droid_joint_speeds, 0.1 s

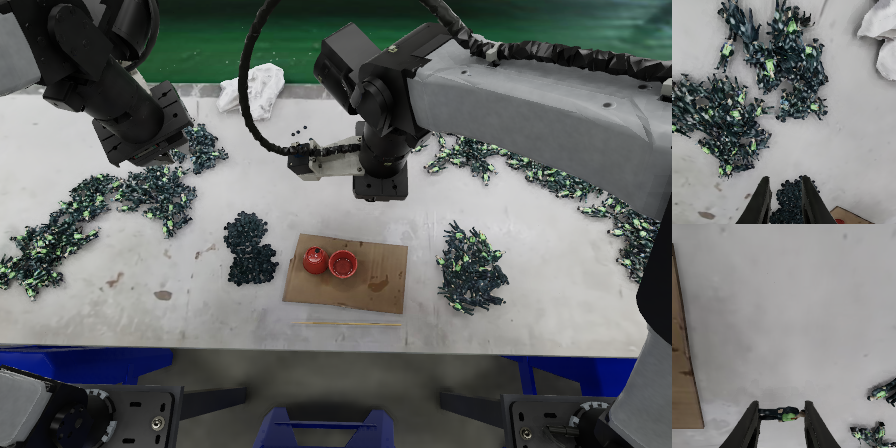R joints 40 119 90 -55 -1 -50, 315 -40 41, 7 7 -100, 100 0 7, 33. L joints -14 99 75 -57 1 -44, 336 227 92, 14 -5 -99, 50 -86 11, 23. Camera 58 -4 548, 36 3 -93, 2 -100 -2

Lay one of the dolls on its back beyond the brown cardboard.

[0.00, 0.04, 0.02, -0.04, 0.01, 0.01, 0.71, 0.00, -0.01, -0.04, 0.03, 0.00, 0.00, 0.75]
